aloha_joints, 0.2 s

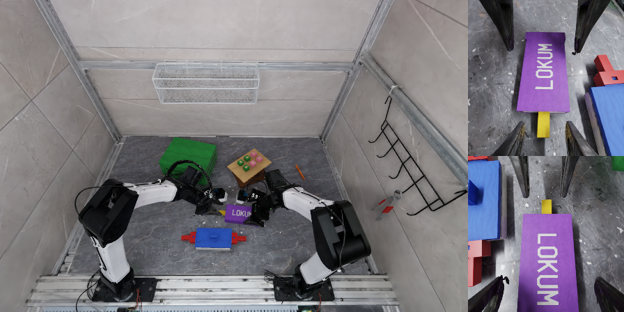R joints 17 90 46 -27 -36 -60, 267 -124 57, 9 64 -77, 99 -13 1, 92. L joints -32 107 60 -17 43 55, 279 -8 57, -9 -76 -64, -99 12 0, 41. Camera -138 -54 877, 65 -1 -76, -1 -100 1
[-0.559, 1.876, 1.053, -0.296, 0.756, 0.953, 0.44, 0.295, 1.562, 0.795, -0.473, -0.623, -1.052, 1.00]

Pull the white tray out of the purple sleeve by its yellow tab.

[-0.561, 1.880, 1.051, -0.293, 0.747, 0.949, 0.43, 0.295, 1.562, 0.795, -0.473, -0.622, -1.052, 1.00]
